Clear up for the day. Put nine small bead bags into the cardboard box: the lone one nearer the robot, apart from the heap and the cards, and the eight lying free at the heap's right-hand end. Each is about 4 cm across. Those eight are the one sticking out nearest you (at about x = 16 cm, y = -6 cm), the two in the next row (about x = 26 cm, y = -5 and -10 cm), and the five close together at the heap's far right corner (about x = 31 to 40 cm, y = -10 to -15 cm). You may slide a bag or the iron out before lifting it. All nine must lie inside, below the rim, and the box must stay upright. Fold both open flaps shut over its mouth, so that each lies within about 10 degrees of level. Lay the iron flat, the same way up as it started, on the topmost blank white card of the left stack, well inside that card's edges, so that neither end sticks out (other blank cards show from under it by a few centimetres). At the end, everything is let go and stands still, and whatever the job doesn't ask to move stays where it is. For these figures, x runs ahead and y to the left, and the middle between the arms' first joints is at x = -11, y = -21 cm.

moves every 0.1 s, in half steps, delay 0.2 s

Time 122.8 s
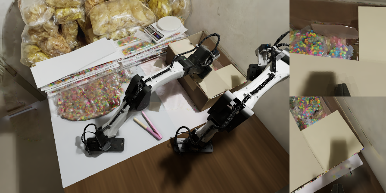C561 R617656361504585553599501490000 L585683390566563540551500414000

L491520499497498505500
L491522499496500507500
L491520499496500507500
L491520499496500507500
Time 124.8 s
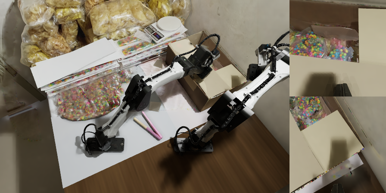C561 R617656361504585553599502490000 L585683390567562541551501414005

L403426418511544524505
L390418405517558522500
L382426398520564517506
L382432395523568512500
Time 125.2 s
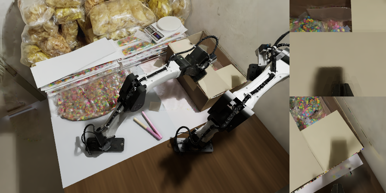C561 R617657361504585553599502489000 L573683382559573533541508409006

L385444397523568505506
L394442405525566497500
L399444408526566493506
L402450412527564491500
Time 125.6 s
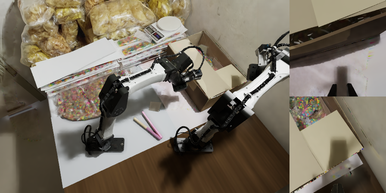C561 R617657361504585553599501489000 L545689361546588514508512401014

L403456413527564491506
L402464415524564492505
L402470415523564493507
L399478416522562495500
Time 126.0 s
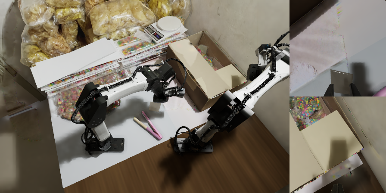C561 R617657361504585553599501489000 L524693347539592506482514403020

L406482420523560493506
L412486426523556493500
L444494446525548487506
L471504463527540484500
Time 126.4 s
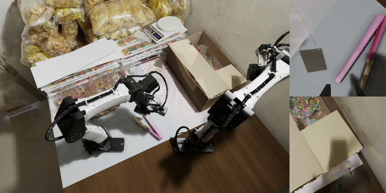C561 R617657361504585553599501489000 L503697331531595499455514412028

L499530478522530483500
L517548485519520481500
L534542498516514479500
L549524512516510475500
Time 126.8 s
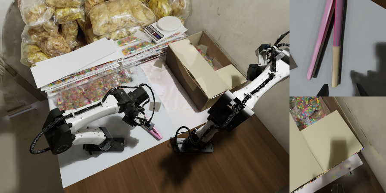C561 R617657361504585553599501489000 L489708319522597494438509422032

L563492528517506468500
L564478530518504467500
L559470530517502468500
L556468528516502470500
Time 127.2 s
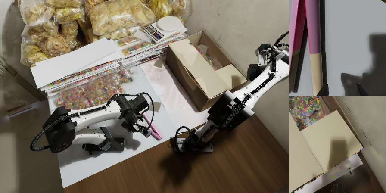C561 R617657361504585553599501489000 L488715317520598493436508423032

L553468524515504472500
L552468523515504472500
L549468524514502474500
L541472521512502477500
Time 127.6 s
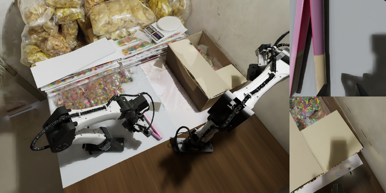C561 R617657361504585553599501489000 L489715318522597495436510424032

L533478516509502482500
L524484510505502489500
L516488505503500492500
L511490502
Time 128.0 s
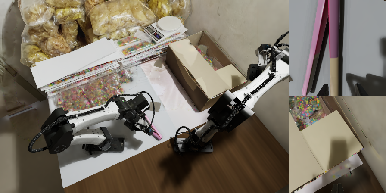C561 R617657361504585553599501489000 L494712321530595500437520425032

L506494499
L504496498
hold
hold
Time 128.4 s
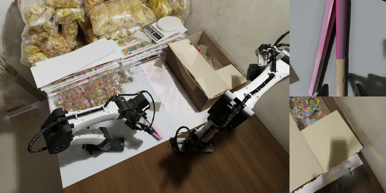C561 R617657361504585553599501489000 L495711321532595501437522426032

hold
hold
L512510500499500497500
L524518503501498494500
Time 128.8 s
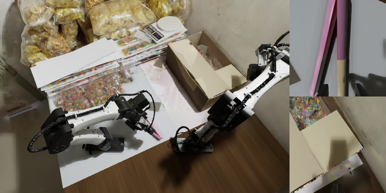C561 R617657361504585553599501489000 L495711321533595501437522426032

L531532500
L525548497
L513562494498498503500
L505566496499498506500
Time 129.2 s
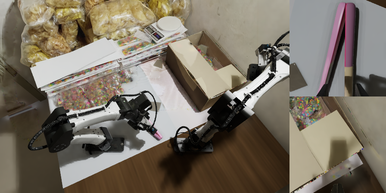C561 R617657361504585553599501489000 L500711321537593502437526427032

L499560497499498506500
L497556498497498508500
L492546497497498508500
L489542495499498509500
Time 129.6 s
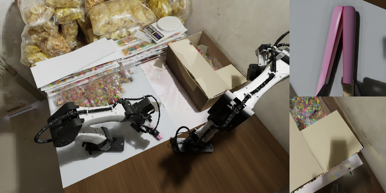C561 R617657361504585553599501489000 L502719320536593500437525427032

L487534494499498509500
L484530495499498509500
L481528497499496509500
L479526499499496509500
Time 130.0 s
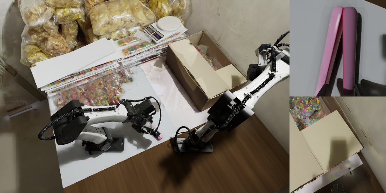C561 R617657361504585553599501489000 L503721320536593500436524427032

L478526498499496509492
L478526498499498509492
L479522499499498509484
L487514501500498507484
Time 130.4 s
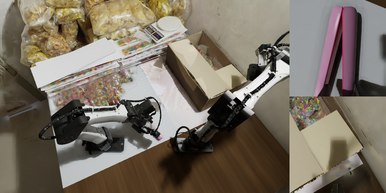C561 R617657361504585553599501489000 L503722319536593499436524427027

L495506504502498504487
L495504504502498504490
L495504504502498504494
L495504504501498503494
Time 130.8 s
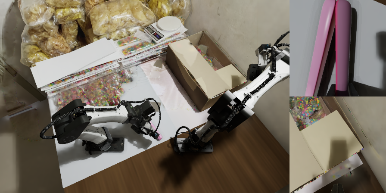C561 R617657361504585553599501489000 L502723319534594498436522426014

L479486496496500510494
L465468488495502516490
L461434499496502514490
L462402516499500506491
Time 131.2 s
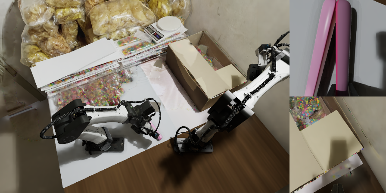C561 R617657361504585553599501489000 L500723318532595498436520426013

L454380554504488498495
L438376577506478494495
L418382590503470495495
L412384591501468494490
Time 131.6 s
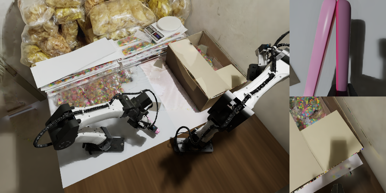C561 R617657361504585553599501489000 L496711326531595503442521421013

L415384591503470492490
L419384591505472489490
L415396591502470489490
L409406592500468488490
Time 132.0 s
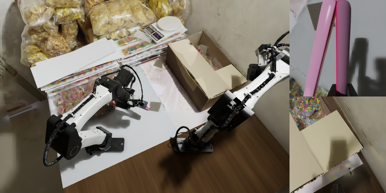C561 R617657361504585553599501489000 L479691350530594519470529409013

L400416591500464488490
L396420591502460489490
L390432589502456489490
L385438589500454488490
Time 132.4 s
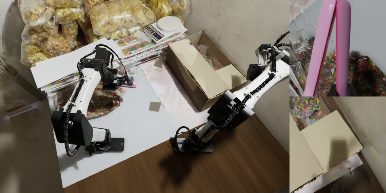C561 R617657361504585553599501489000 L462681367525593528493531405013

L379452584497452489490
L375460582497450489490
L374470577497448489490
L372476573495446490490
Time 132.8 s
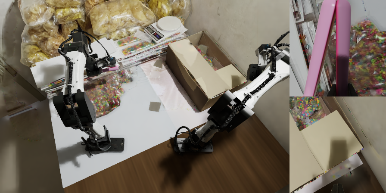C561 R617657361504585553599501489000 L436674387515592535525531408013

L372478573498448492490
L372478573499450494490
L396488557498460496490
L417496545498468496490
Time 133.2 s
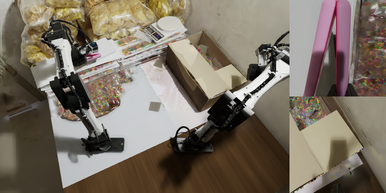C561 R617657361504585553599501489000 L413673402507592538550530419013

L454522525490482494490
L472540518486490492490
L487540509488496493490
L494532499492498495490
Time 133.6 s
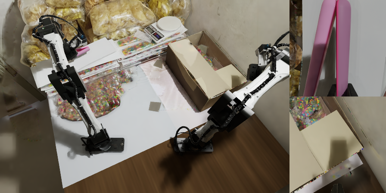C561 R617657361504585553599501489000 L401676410503593538560529425013

L499518490495498497490
L503516483495498497490
L501508487
L503504488
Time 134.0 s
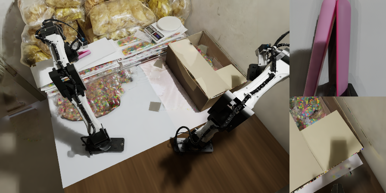C561 R617657361504585553599501489000 L401683411506594533562522425013

L503504488
L501504487
L501504487
L501504487
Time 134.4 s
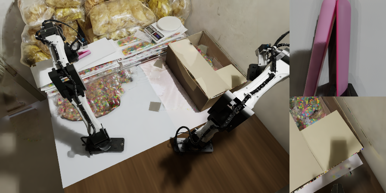C561 R617657361504585553599501489000 L401683411506594533562523425013

L503504488
L501504487
L501504487496498500520
L503504488496500500520
L503502488496500500517
L506500487
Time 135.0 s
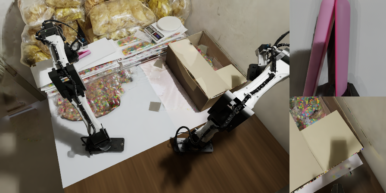C561 R617657361504585553599501489000 L400683411504594534562524425031

L506500487
L506500487
L510502480492500495500
L513504472488500493500
L510488476492500495500
L508472479493500496500
L504450482501502498500
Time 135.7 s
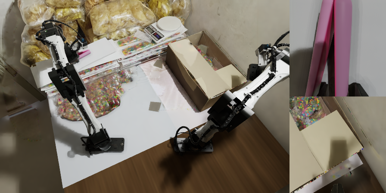C561 R617657361504585553599501489000 L400683411504594533562524425031

L495428497514502504500
L497418482519502507500
L505402463525500509500
L528388425527502510515
